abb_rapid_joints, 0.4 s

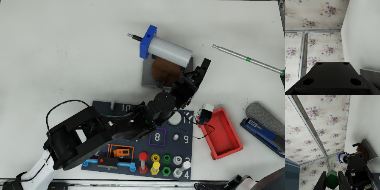R joints -49 81 54 -24 -76 54, 313 -425 241, 84 51 -17, -27 12 -96, 18. L joints -59 131 73 53 -13 88, 346 -199 128, 70 -71 -8, -6 6 -100, 79. Camera -23 -23 990, 34 0 -94, 1 -100 1
T_ROB_R: MoveAbsJ [-49.2,80.8,54.3,-24.5,-75.6,54.0], vmax, fine, tool0;
T_ROB_R: g_MoveTo 17.8;
T_ROB_L: MoveAbsJ [-58.7,131.1,72.7,52.9,-13.5,88.5], vmax, fine, tool0;
T_ROB_L: g_MoveTo 79.0;

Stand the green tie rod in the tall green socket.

T_ROB_R: MoveAbsJ [-49.1,80.4,54.7,-25.0,-75.1,53.5], vmax, fine, tool0;
T_ROB_R: g_MoveTo 0.0;
T_ROB_L: MoveAbsJ [-59.6,122.8,71.9,36.5,-12.8,82.0], vmax, fine, tool0;
T_ROB_L: g_MoveTo 37.8;
